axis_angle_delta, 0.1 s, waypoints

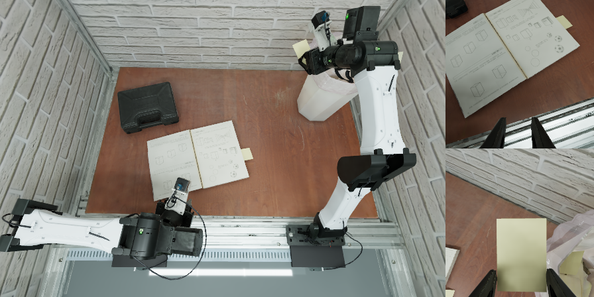R 514 -244 326, 67 26 -70, 43 -90 9, 49. L 89 144 170, 61 -19 -77, -32 -95 -2, 29. Camera -12 37 844, 38 -1 -92, 0 -100 2

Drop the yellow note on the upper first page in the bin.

right position: 0.8 -7.5 2.3; rotation: 0.17 -0.25 -0.95 19.6; gripper: 4.4
left position: 0.0 0.1 0.2; rotation: -0.93 0.08 -0.36 0.6; gripper: 2.9
